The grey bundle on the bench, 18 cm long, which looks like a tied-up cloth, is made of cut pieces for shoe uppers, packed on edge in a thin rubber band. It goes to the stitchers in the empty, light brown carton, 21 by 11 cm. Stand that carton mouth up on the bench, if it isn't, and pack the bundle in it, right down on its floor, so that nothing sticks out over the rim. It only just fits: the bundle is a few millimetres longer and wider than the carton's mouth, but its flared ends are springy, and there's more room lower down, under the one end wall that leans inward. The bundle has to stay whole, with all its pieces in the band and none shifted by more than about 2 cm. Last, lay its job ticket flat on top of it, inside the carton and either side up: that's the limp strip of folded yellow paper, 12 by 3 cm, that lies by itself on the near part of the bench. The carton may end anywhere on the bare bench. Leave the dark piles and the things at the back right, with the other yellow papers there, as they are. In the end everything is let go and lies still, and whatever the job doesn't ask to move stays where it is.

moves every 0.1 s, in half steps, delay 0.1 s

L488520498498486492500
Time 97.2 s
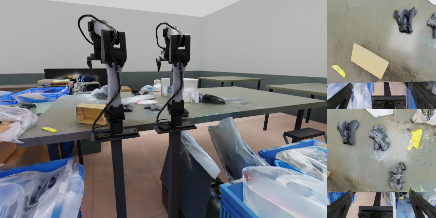C514 R504510545482589543594503533092 L409510509485590541594501533092

L474540496494472486500
L462554496492462480500
L458558496492458478500
L458560496494456478500
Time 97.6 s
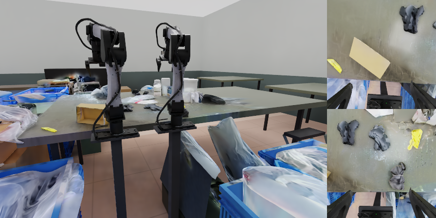C514 R504510545482589543594503533092 L406517508486593535589496545092

L460558496494454478500
L462558496494454476500
L462558496496454476500
L464558496496454476500
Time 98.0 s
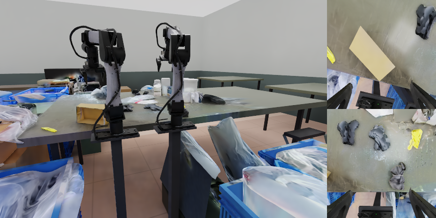C514 R504510545482589543594503533092 L399526507489596527575490565092

L466558498496454476500
L468558500496454476500
L470558498496454474500
L482540500498468482500
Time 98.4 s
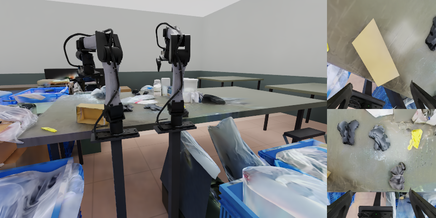C514 R504510545482589543594503533092 L393536506494598521556486582092

L484536500498470484500
L484532502500472484500
L482536500498472484500
L488528502500480488500
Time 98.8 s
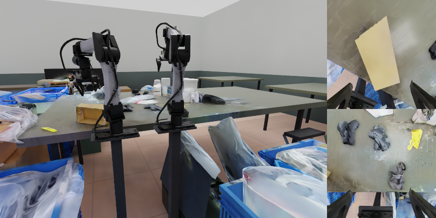C514 R504510545482589543594503533092 L389542506499598517541485590092

L492522502500482490500
L492520502502484490500
L490522502500484490500
L490524500500484490500
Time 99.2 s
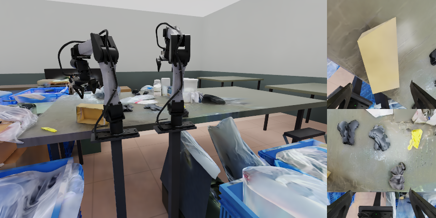C514 R504510545482589543594503533092 L388545506502599516531484594092

L490522502500486490500
L490522500500486490500
L492518502500488492500
L494512502502490494500
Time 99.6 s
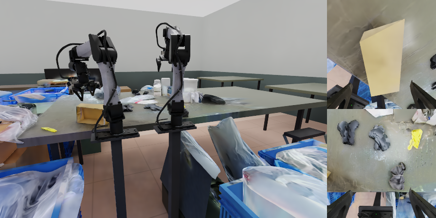C514 R504510545482589543594503533092 L387548506504599515525485595092

L496506504502494496500
L496506502
L498506502
L498504502
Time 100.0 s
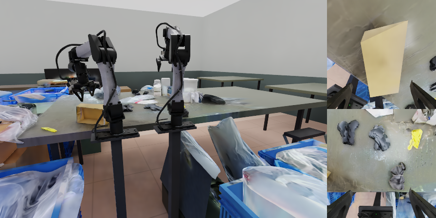C514 R504510545482589543594503533092 L386549506505599515523485596092

L498504502
L498504502
hold
hold
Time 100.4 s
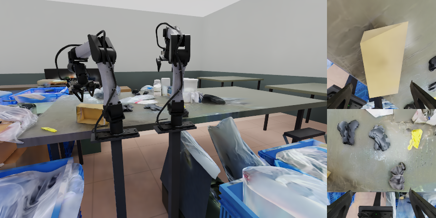C514 R504510545482589543594503533092 L386549506506599515522484596092

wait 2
L500518504506500500500
L500534508512500498500
L506542508512502494500
L508536510514502494500
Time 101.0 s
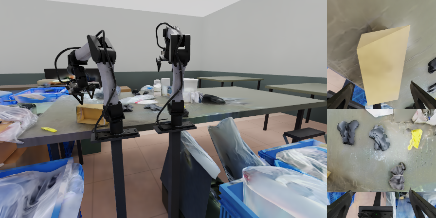C514 R504510545482589543594503533092 L385554507506598519521480596092

L510528516512504498500
L512522516508504498500
L512516518504504498500
L512514520
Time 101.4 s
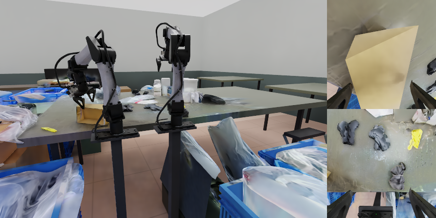C514 R504510545482589543594503533092 L385559509507597524520475595092

L510520516
L514522514
L512520510
L512518510
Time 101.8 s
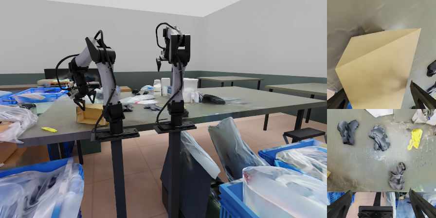C514 R504510545482589543594503533092 L385562510507597525520474594092

L512518510
L512518510
L512514508
L512508506
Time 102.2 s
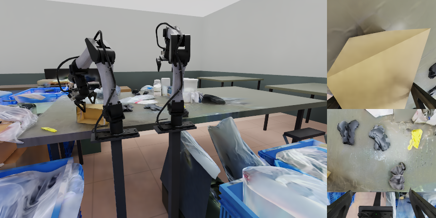C514 R504510545482589543594503533092 L385565511507596525520474595092

L512504506
L510502506
L510500508
L510500508
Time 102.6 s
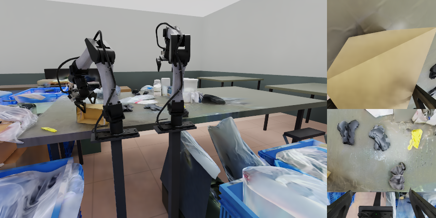C514 R504510545482589543594503533092 L386566511508597525520474595092

L508500506
L504500502500502500473
L502500500500500500473
L500500500500500500484
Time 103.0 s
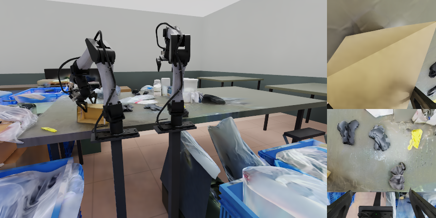C514 R504510545482589543594503533092 L387566512508596525521473594082

L500500498498500502484
L500500498498500502484
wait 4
L502486500500504502490
L506474502498506502490
L518470508494518506490
L524468518492532512490
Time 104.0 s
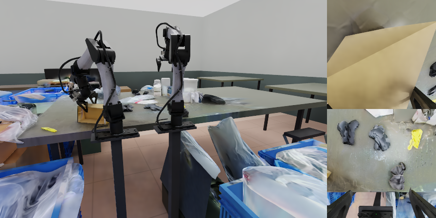C514 R504510545482589543594503533092 L388566512509597523522475594082

L524468524492540518490
L520466528494546522490
L518466528494546524490
L516464526492548524490
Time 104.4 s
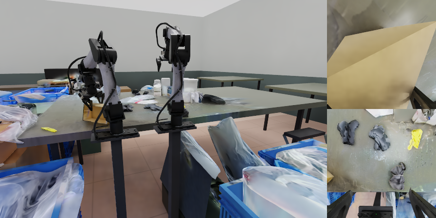C514 R504510545482589543594503533092 L396565515510598514542483589082

L516464526492548524490
L514464528492548524490
L514466530494548524490
L516468530492548522490
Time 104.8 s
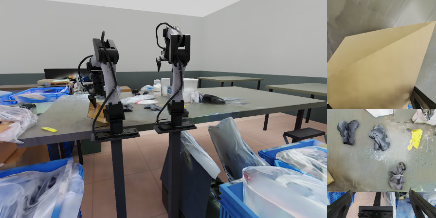C514 R504510545482589543594503533092 L403563518504600505564493576082

L518470530490548522490
L518472532490548522490
L518474532490546522490
L518474530490546520490
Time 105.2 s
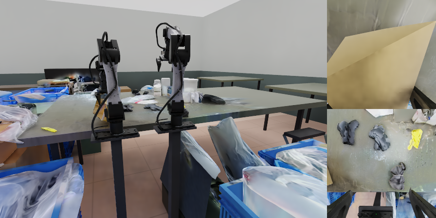C514 R504510545482589543594503533092 L411562521497600498582504557082

L516474532492546520490
L516474532492546522490
L518476530494548522490
L518478528498548524490
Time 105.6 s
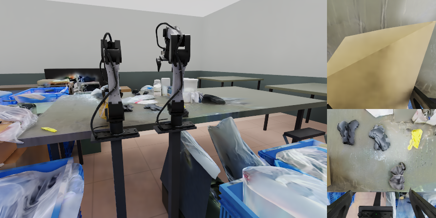C514 R504510545482589543594503533092 L417561524488599493593514535082

L516480526502546524490
L516484520504546524490
L516486512506546526490
L518482504508548526490
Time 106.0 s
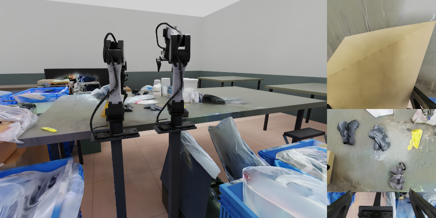C514 R504510545482589543594503533092 L424562527477597496597523510082

L516476508510548526490
L516474510512548528490
L516476510510546528490
L518478506510546528490
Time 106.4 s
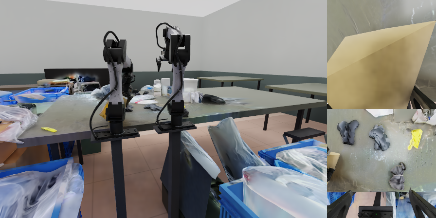C514 R504510545482589543594503533092 L430563528468594507593533487082

L516476510510546528490
L516476510510546528490
L516476512510546528490
L518478510510546528490
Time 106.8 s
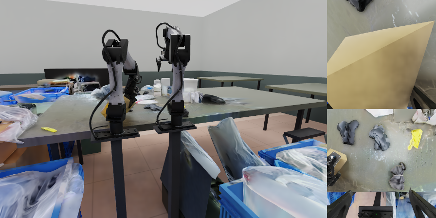C514 R504510545482589543594503533092 L436564529461590520583543466082

L518476512510546528490
L520476512510546528490
L518476512512546528490
L518478512514546528490
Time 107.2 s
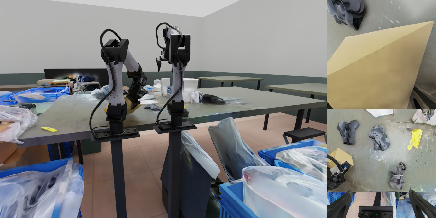C514 R504510545482589543594503533092 L442565530459585534568553449082

L514482512516544528490
L512486512518542528490
L510492510522540528490
L508494508524538528490
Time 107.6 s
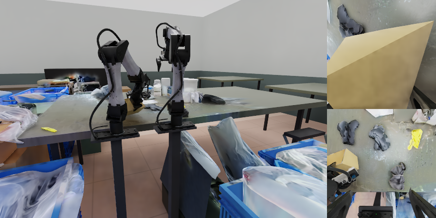C514 R504510545482589543594503533092 L447567532462577552549564441082

L506500506526538526490
L506504506526536526490
L508506504522534524490
L508506502516532522490
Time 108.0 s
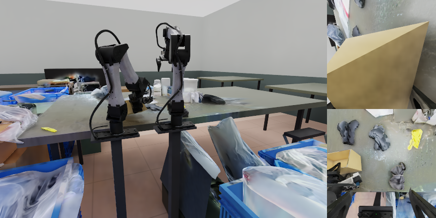C514 R504510545482589543594503533092 L450570533468562572531578446082

L506504504514526520490
L506502506508520516490
L506506504504518514490
L508506508508518512490
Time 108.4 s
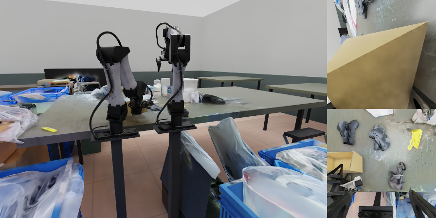C514 R504510545482589543594503533092 L451572533473553580518585450081

L510506510512520512490
L510510508510520512490
L506508504504514512490
L502502506502510508490
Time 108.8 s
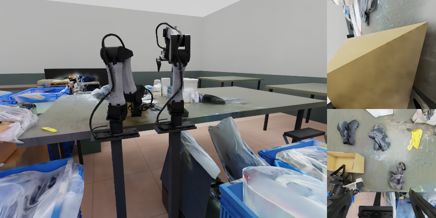C514 R504510545482589543594503533092 L453574533479547586511588454081

L500494510502504504490
L500490512
L500490510
L498490512
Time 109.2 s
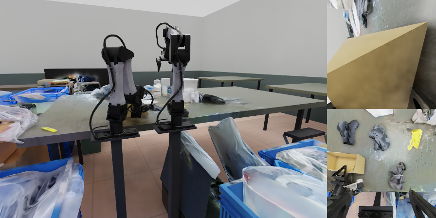C514 R504510545482589543594503533092 L453575533480547586507588454081

L500490510
L502490510
L502490510
L500490510
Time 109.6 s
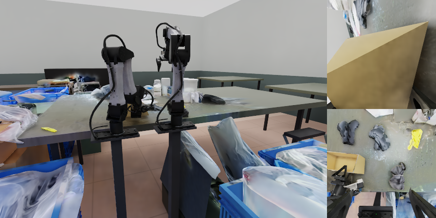C514 R504510545482589543594503533092 L453575533481547586506588453081

L500490510
L500492508
L500494504
hold
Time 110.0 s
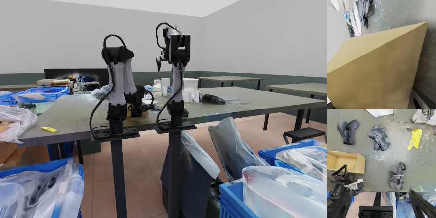C514 R504510545482589543594503533092 L454574534481546587507589454081

hold
hold
L498498500502500500514
L498498500502500500512
L498500500500500500509
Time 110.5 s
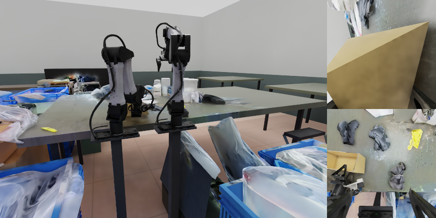C514 R504510545482589543594503533092 L454573534481545587507589455087

L498504498
hold
hold
L502498488
L506492478
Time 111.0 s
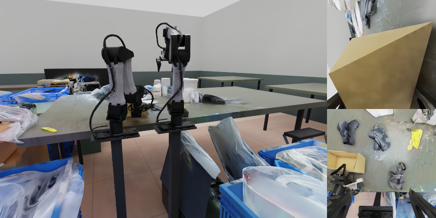C514 R504510545482589543594503533092 L453573534481546587507589455092

L508480470498500498500
L508476464496500498500
L508468460486498494500
L510460460476498492500
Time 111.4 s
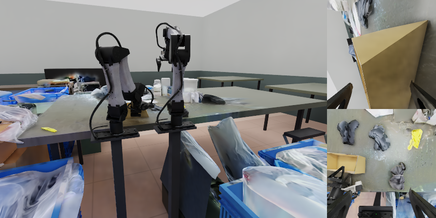C514 R504510545482589543594503533092 L453572530480551584505586449092

L516436476474496484500
L522422490474498478500
L524426498472498476500
L524430500468500476500
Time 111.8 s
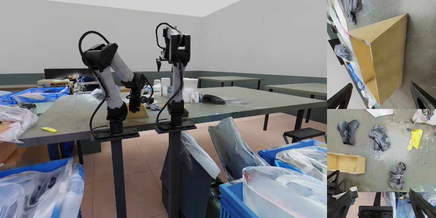C514 R504510545482589543594503533092 L453563523479568570506572431092

L520434502464498478500
L520438502462498478500
L520444502460500478500
L520444502458500478500
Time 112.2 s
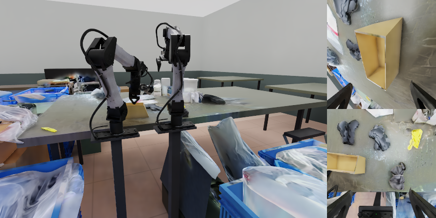C514 R504510545482589543594503533092 L453551522482584551512554416092

L520466504474500482500
L522490506488502486500
L516508498494502492500
L510510496494502496500
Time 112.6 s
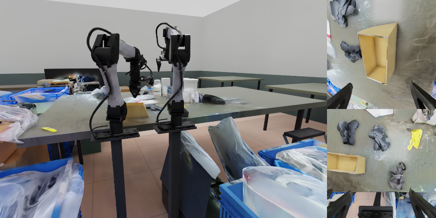C514 R504510545482589543594503533092 L455544523488591541516542411092

L508510498494500496500
L506510498494500496500
L506506498
L502502498
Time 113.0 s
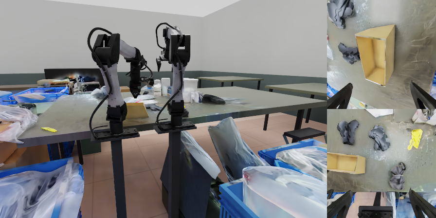C514 R504510545482589543594503533092 L456545522489592539515540410092

hold
hold
hold
hold
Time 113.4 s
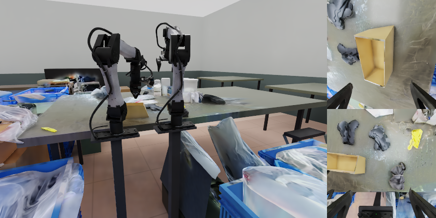C514 R504510545482589543594503533092 L456545522490592538516539409092

R512528502494502498500 L472498490500492502500
R526554504490504496500 L444496478500482502500
R538574504486504494500 L424492471502478502500
R530552502492502496500 L442492470502484500500
R530550502492500496500 L442502464500486502500
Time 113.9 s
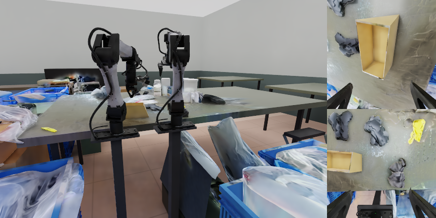C514 R508520545485592536595504530092 L447543521486592538526540412092

R532556504492500494500 L438510460496484502500
R538570504488500494500 L424510455496482502500
R528554502490498496500 L446508462496488502500
R530558504490500494500 L448508462496490502500
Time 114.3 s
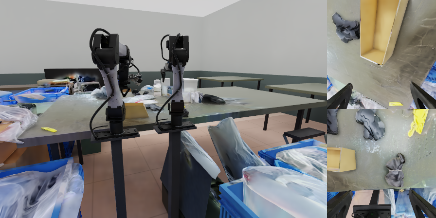C514 R513529546488594531596504528092 L436541517481591537538541417092

R532564506490500494500 L442510460494488500500
R540578504484502492500 L428510457496484502500
R532560502488500494500 L452510464496492502500
R530558502488500494500 L454510464496492500500
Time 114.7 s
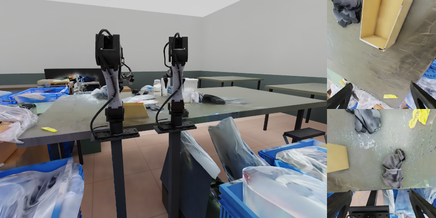C514 R517540546490596524596504526092 L424540512477591534548541422092

R532562504488500492500 L444510462494488500500
R536572504486502492500 L436508458496486500500
R530560500488500494500 L454508468496492500500
R526548500490500494500 L464504474498496500500
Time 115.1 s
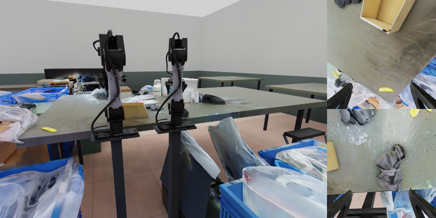C514 R521550547492598518597503525092 L413540507473592530557540428092

R524542502492500494500 L470504478498496500500
R522542500492500494500 L470502480498496500500
R520538498492500496500 L474500484498498500500
R518530498494500496500 L478500490498500500500
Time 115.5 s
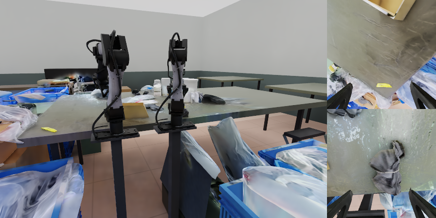C514 R524557547494599513597503524092 L407540504472592528562539432092

R516524500494500496500 L482498494500500502500
R514522500494500496500 L486498494
R514522500 L486498496500500502500
R514522500496500496500 L486498496
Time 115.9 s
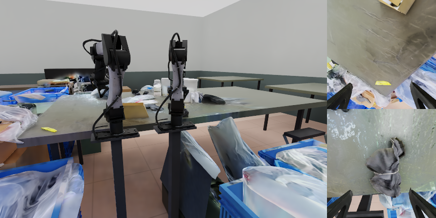C514 R525560547495599510597502523092 L404540502471592526564539433092

R514522500 L484496498500500502500
R512518500 L488496498
R510512498 L494498502
R510508498
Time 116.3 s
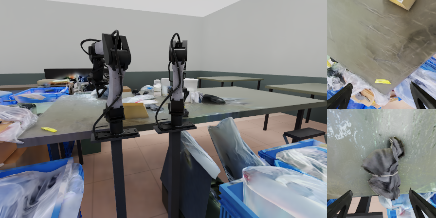C514 R526562547496599509597502523092 L401540501471592525565539435092

R508508500
R508508500
R508508498
R506506498
R504504500
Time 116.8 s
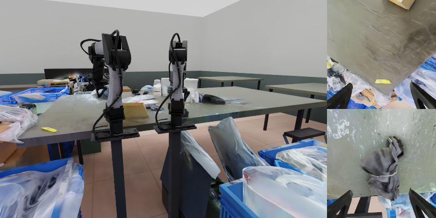C514 R527563547496600509597502523092 L401540501471592525564539434092

hold
hold
hold
hold
